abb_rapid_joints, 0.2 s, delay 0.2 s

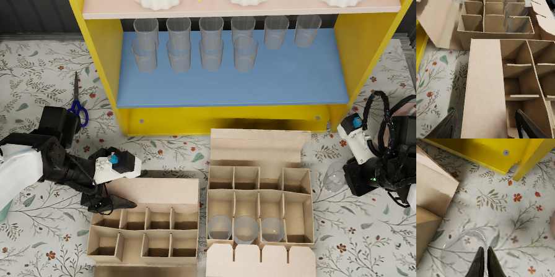R joints -11 85 49 -28 -15 -30, 337 -311 73, 45 20 -87, 41 -91 0, 5. L joints -7 100 60 -44 49 81, 291 145 90, -2 -76 -65, -100 2 1, 67. Camera 2 -8 869, 46 0 -89, -1 -100 0
T_ROB_R: MoveAbsJ [-10.5,85.1,49.0,-28.4,-15.4,-29.8], vmax, fine, tool0;
T_ROB_R: g_MoveTo 5.4;
T_ROB_L: MoveAbsJ [-6.6,99.8,59.5,-44.5,48.6,81.3], vmax, fine, tool0;
T_ROB_L: g_MoveTo 67.0;

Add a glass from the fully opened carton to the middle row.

T_ROB_R: g_MoveTo 0.0;
T_ROB_L: MoveAbsJ [-6.7,100.8,57.8,-40.9,48.2,81.2], vmax, fine, tool0;
T_ROB_L: g_MoveTo 67.8;
